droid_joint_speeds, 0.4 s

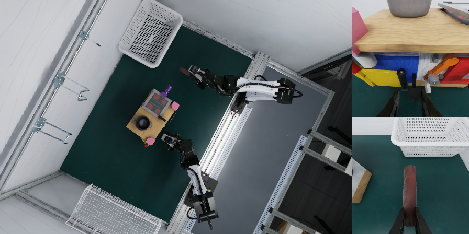R joints 15 65 39 -15 12 11, 331 -253 148, 77 -2 -64, -4 -100 -2, 16. L joints -47 84 28 28 -39 -19, 324 112 118, 93 -8 -35, -9 -100 -2, 34. Camera 286 43 1378, 2 -4 -100, -89 -46 0

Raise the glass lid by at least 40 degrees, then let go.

[0.94, -0.17, 0.17, -0.59, 0.73, 0.76, 1.00, -0.19, -0.27, 0.18, -0.81, -0.01, -0.23, 0.63]
